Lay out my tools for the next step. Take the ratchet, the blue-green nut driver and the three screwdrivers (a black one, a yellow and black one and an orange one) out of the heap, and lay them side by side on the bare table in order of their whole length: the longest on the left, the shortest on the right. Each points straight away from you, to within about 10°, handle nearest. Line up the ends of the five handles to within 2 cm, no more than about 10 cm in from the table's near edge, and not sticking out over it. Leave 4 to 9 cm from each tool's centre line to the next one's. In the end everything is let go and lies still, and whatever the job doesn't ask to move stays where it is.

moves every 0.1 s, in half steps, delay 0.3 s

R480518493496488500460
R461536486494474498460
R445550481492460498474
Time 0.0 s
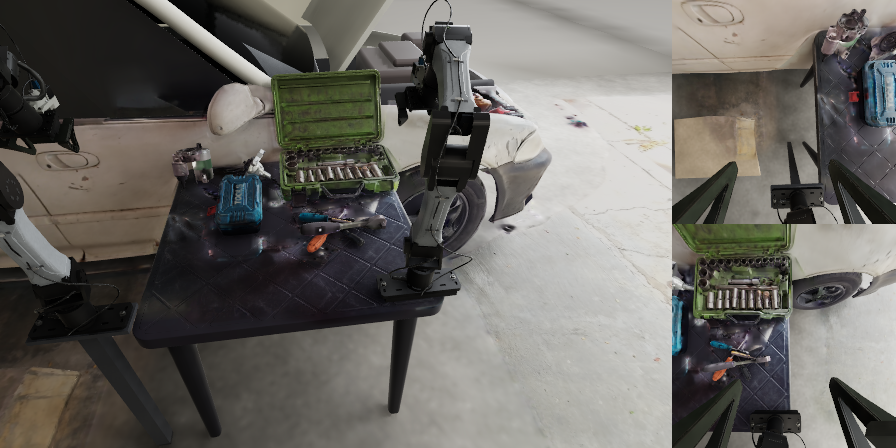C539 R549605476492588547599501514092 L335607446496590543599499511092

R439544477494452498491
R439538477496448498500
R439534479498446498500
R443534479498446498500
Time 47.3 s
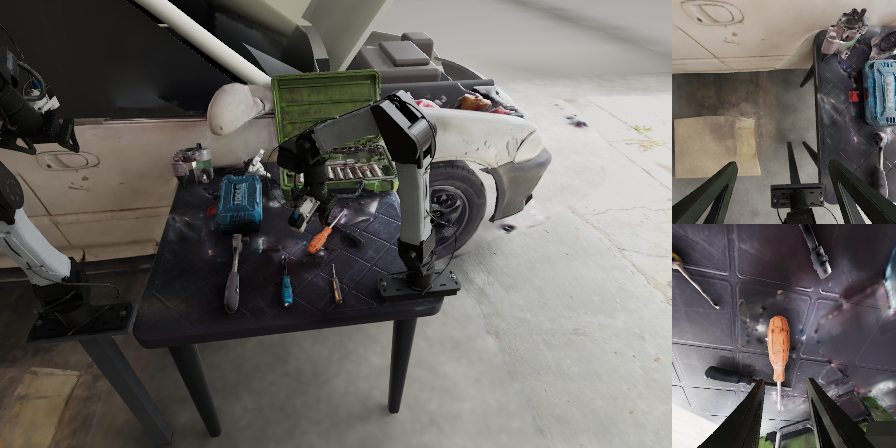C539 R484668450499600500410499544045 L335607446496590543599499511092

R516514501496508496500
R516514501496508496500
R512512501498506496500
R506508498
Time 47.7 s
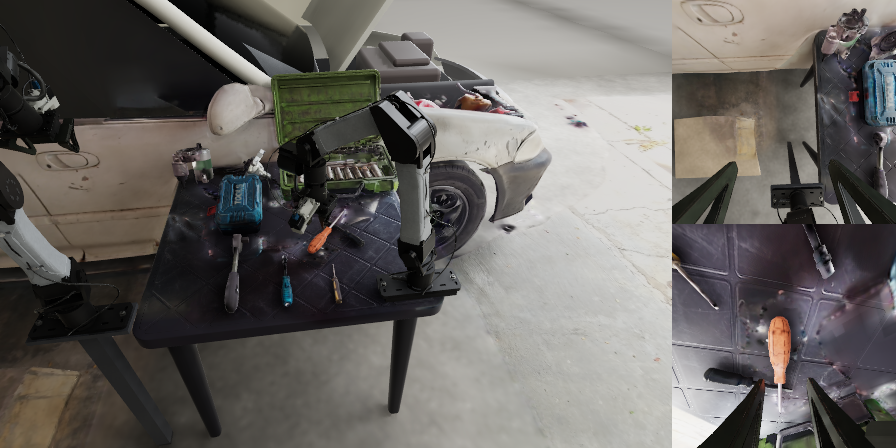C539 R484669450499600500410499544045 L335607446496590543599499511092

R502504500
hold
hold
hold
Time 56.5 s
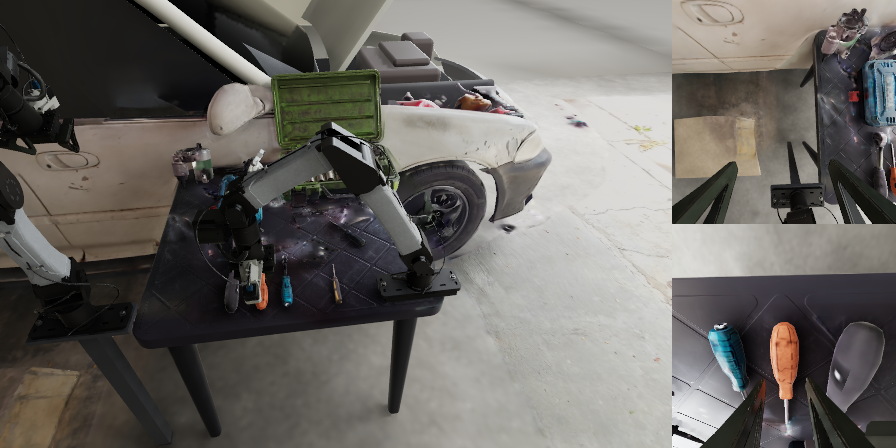C539 R452674402507600500401507490043 L335607446496590543599499511092

R548460544502564506500
R554476541500562502500
R552482538500562500500
R548482536500562502500
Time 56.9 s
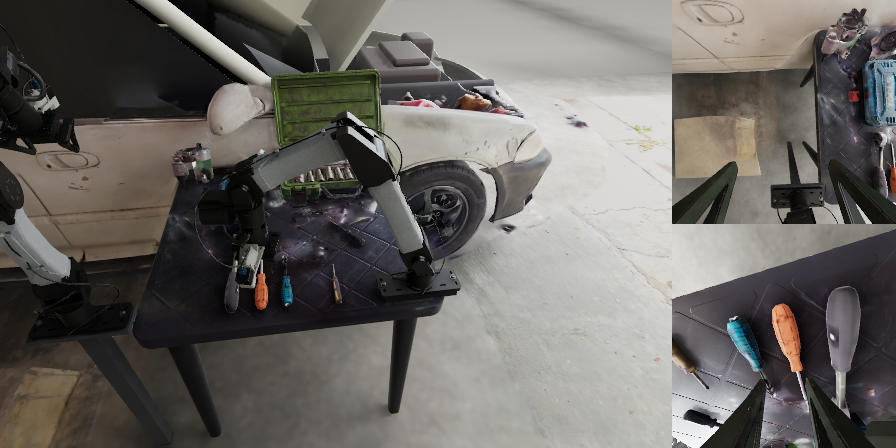C539 R455666407502600500401502517043 L335607446496590543599499511092

R546482536502564504500
R544484534502564504500
R542484534502564504500
R542486534502562504500
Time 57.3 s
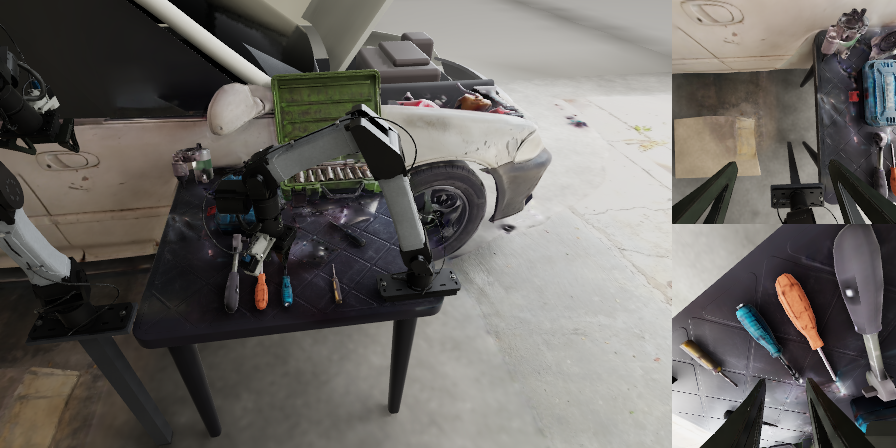C539 R462665412503600499408503540043 L335607446496590543599499511092

R542488534502562504500
R542488534502562504500
R543488532502562504500
R543490532502562504500
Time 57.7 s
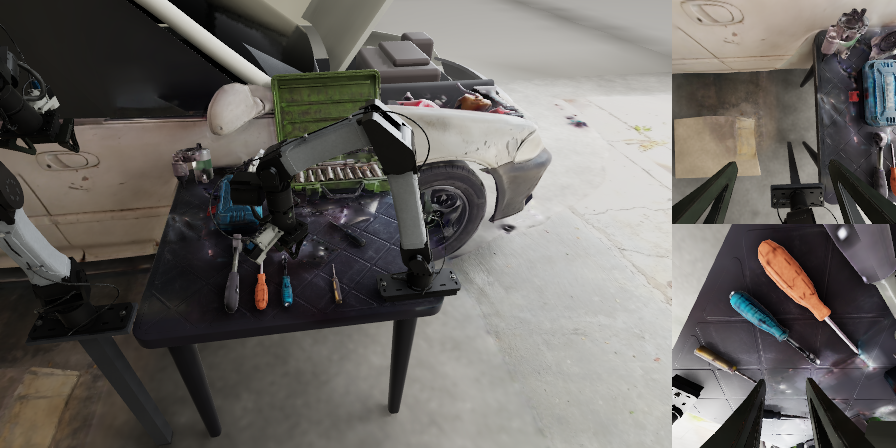C539 R469664418503600499424503565043 L335607446496590543599499511092

R541490532502562504500
R541492532502564504500
R543494530502564504500
R543494530502562504500
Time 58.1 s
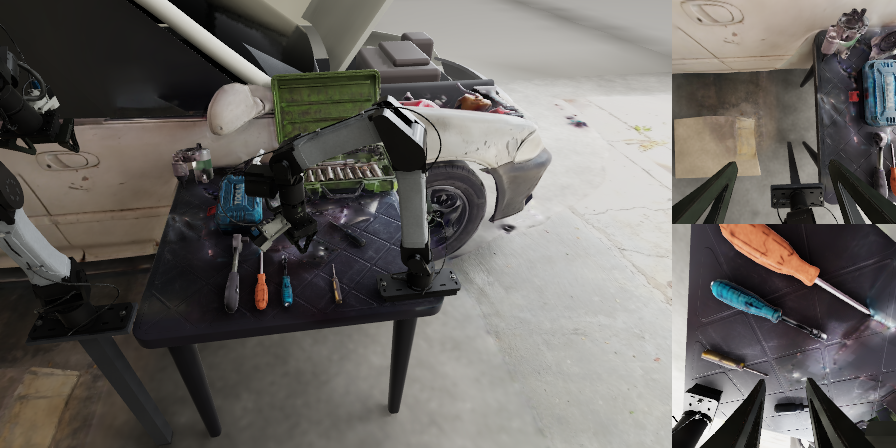C539 R475664423503600499445503583043 L335607446496590543599499511092

R543492530502562504500
R541494530502562504500
R543494530502562504500
R543496530502562502500
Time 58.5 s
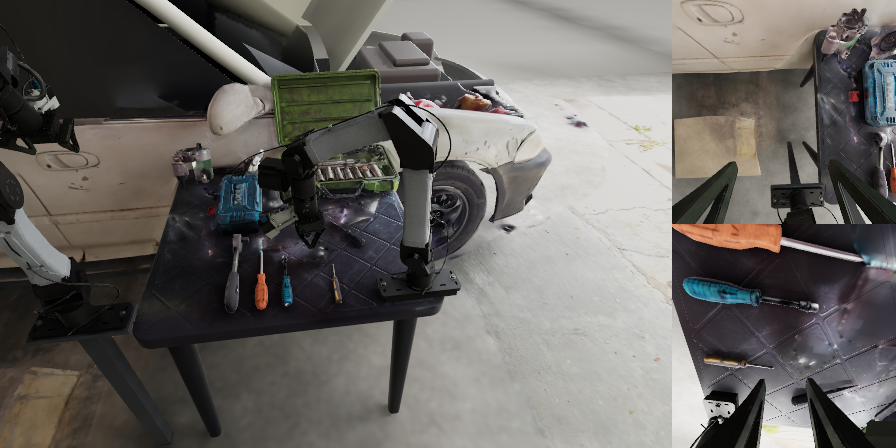C539 R481663428503600499471502596043 L335607446496590543599499511092

R545496532502562502500
R545496530502560502500
R547496530502560502500
R547496530504560502500
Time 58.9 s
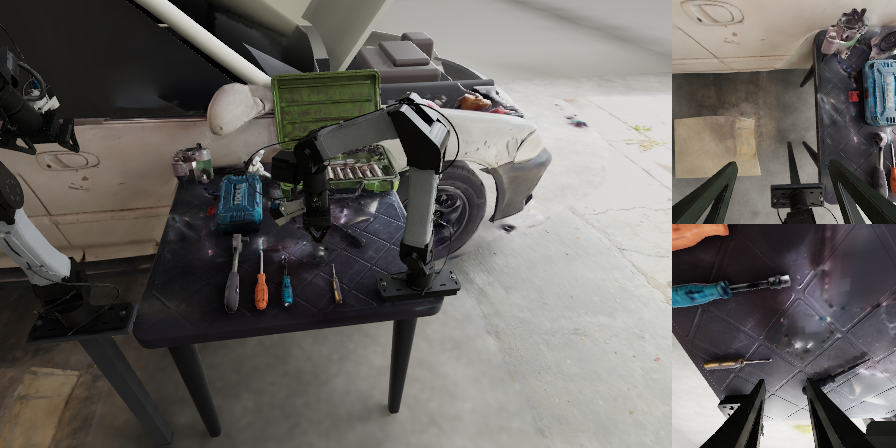C539 R487663433502600498500502600043 L335607446496590543599499511092

R549498532504560502500
R552500534504560502500
R552500536504560502500
R554500537504560502500
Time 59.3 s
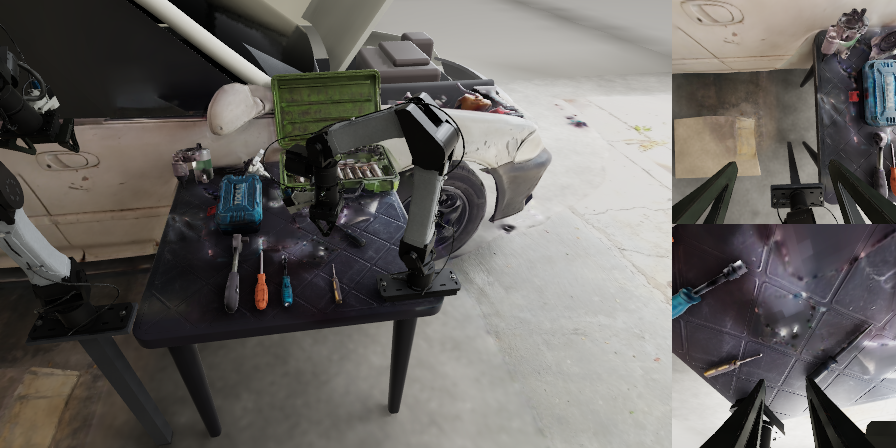C539 R493663438502600498528501596043 L335607446496590543599499511092

R556500539504560502500
R556506537502556500500
R549508532502548500500
R541510524502538500500
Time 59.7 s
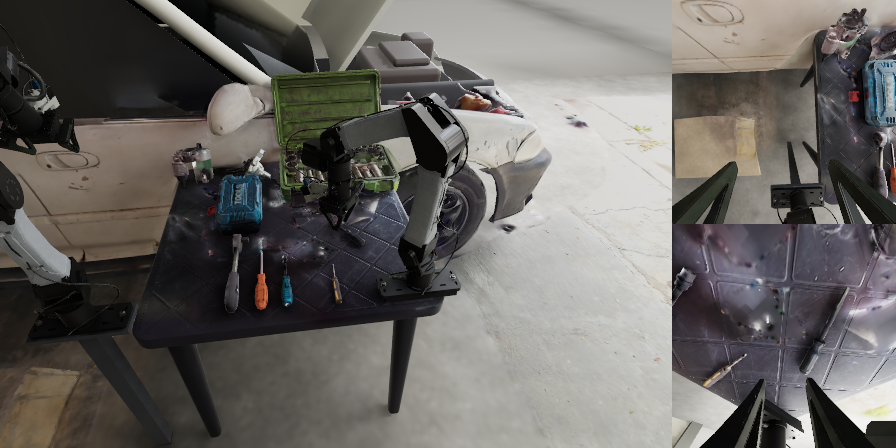C539 R502664446502600498557501582043 L335607446496590543599499511092

R528518511504526500500
R518522503502516500500
R512522497502510500500
R512520499502508500500
